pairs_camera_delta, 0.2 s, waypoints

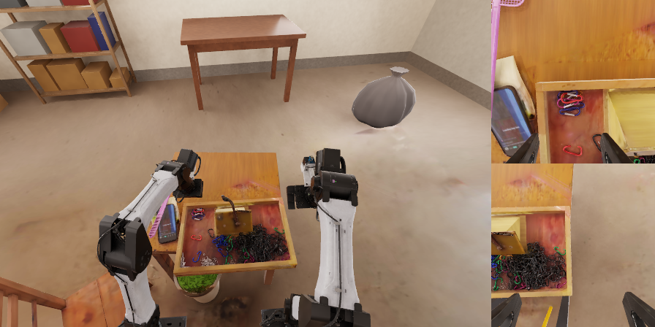R 189 113 690, -2 27 96, 100 -3 3, 95. L -216 123 888, -1 41 91, 100 -1 1, 58. Camera 876, 0 -70 -72

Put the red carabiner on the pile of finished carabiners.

R: position x=+0 y=+0 z=+0 | L: position x=-5 y=-7 z=-18 rotation rx=+1.1 ry=-0.6 rz=-0.1 grip=-1
